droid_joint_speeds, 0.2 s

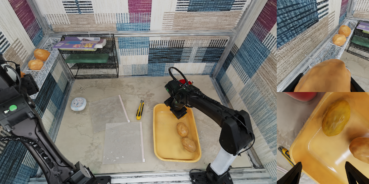R joints 27 100 83 -60 7 83, 343 -151 128, 25 -1 -97, -81 -55 -21, 79. L joints 40 73 109 -57 5 6, 268 505 474, 77 53 -36, 54 -84 -7, 70. Camera -133 73 885, 64 -3 -77, -4 -100 0

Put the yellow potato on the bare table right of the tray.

[-0.14, 0.29, 0.26, -0.30, 0.12, 0.57, 0.20, 0.00, 0.00, 0.02, -0.02, -0.02, 0.00, 0.68]
